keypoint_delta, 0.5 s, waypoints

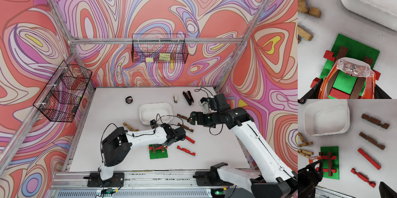R 258 634 365, -35 85 38, 93 36 5, 87. L 52 785 332, -20 88 43, 88 -3 47, 61. Camera 885, 0 77 64, 100 0 0

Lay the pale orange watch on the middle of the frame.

R500500500 L509516488487499498507497510
